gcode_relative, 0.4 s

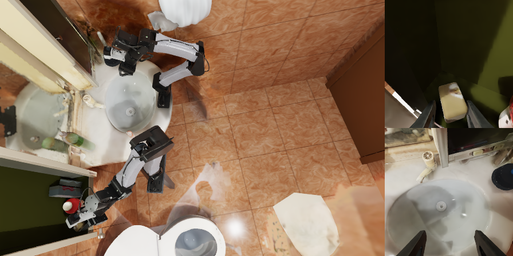R 177 -224 231, 63 1 -78, 1 -100 -1, 60. L 258 473 139, 69 62 -37, 65 -76 -5, 39. Camera -188 382 1058, 2 -35 -94, -100 -4 0

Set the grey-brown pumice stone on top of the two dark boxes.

T1 G91 G1 X0.0 Y0.0 Z0.0 A0.0 B0.0 C0.0 S59.9
T2 G91 G1 X2.1 Y1.7 Z-1.5 A-0.1 B0.4 C0.2 S33.6
